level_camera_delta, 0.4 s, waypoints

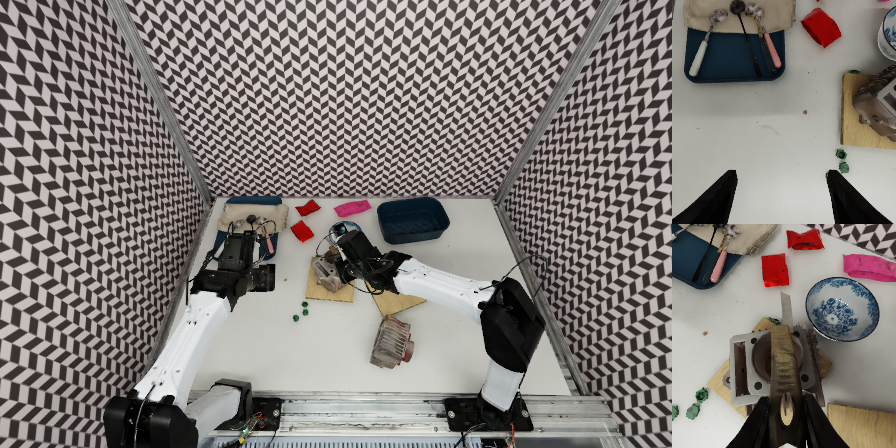R 16 750 474, -34 72 61, 86 -2 51, 23. L -217 724 414, 0 82 57, 100 1 -1, 74. Camera 899, -1 78 63, 100 1 0

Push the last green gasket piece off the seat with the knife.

R485524516503507502485 L500500500500500500501
